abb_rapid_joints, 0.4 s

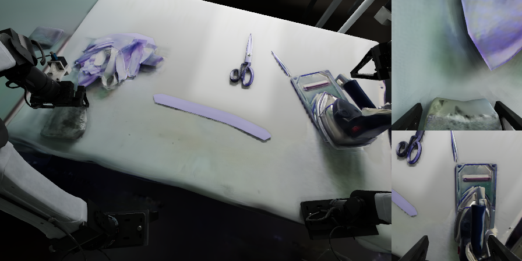R joints -5 83 86 -76 -5 -15, 301 -324 230, 31 6 -95, 18 -98 0, 75. L joints 23 117 80 -48 3 24, 365 454 17, 10 -1 -100, -3 -100 1, 95. Camera 46 99 564, 36 -6 -93, -6 -100 4
T_ROB_R: MoveAbsJ [-5.3,82.5,86.3,-76.0,-5.0,-15.3], vmax, fine, tool0;
T_ROB_R: g_MoveTo 75.3;
T_ROB_L: MoveAbsJ [22.6,116.8,80.0,-48.3,3.1,23.8], vmax, fine, tool0;
T_ROB_L: g_MoveTo 94.6;

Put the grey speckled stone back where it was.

T_ROB_R: g_MoveTo 75.8;
T_ROB_L: MoveAbsJ [22.2,114.9,85.9,-55.8,2.7,23.2], vmax, fine, tool0;
